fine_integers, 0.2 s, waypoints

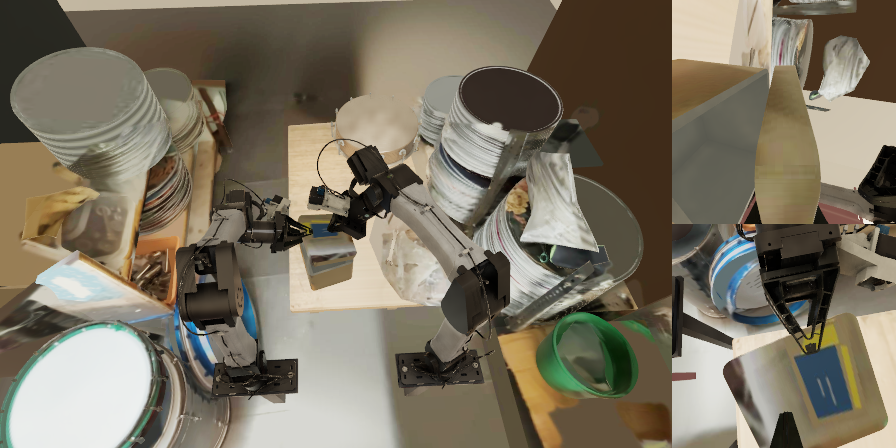R 289 23 227, 3 61 -79, 99 -13 -7, 0. L 316 87 160, 7 -96 -28, 10 -28 96, 20. Camera -146 31 964, 52 -2 -85, -5 -100 -1
28871,2348,22744,-19692,-16855,-6064,0,31565,8746,16045,18527,1409,-55,1961

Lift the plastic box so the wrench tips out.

29622,2057,22698,-20295,-16598,-5985,0,30296,8677,16682,18327,1244,245,0
